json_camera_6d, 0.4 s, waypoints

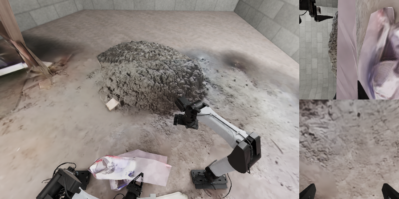R 218 163 792, 4 49 87, 97 17 -14, 94. L -42 399 648, 43 -58 69, -3 76 65, 15. Camera 872, 1 -62 -79
{"right": {"position": [0.218, 0.163, 0.792], "rotation": [0.221, -0.853, 0.473, 0.974, 0.174, -0.143], "gripper": 0.094}, "left": {"position": [-0.042, 0.399, 0.648], "rotation": [0.904, 0.297, -0.307, -0.026, 0.756, 0.654], "gripper": 0.015}}

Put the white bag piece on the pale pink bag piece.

{"right": {"position": [0.218, 0.163, 0.792], "rotation": [0.221, -0.853, 0.473, 0.974, 0.174, -0.143], "gripper": 0.094}, "left": {"position": [-0.037, 0.405, 0.671], "rotation": [0.921, 0.268, -0.283, -0.022, 0.759, 0.650], "gripper": 0.000}}
